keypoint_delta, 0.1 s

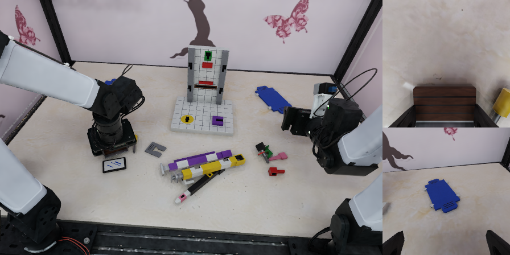R 335 448 546, 3 27 96, 99 10 -6, 94. L -203 529 464, -15 94 30, 90 0 43, 65. Camera 543, 2 69 72, 100 -3 0

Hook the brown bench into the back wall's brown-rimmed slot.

R500500500 L499488498461502476534500512
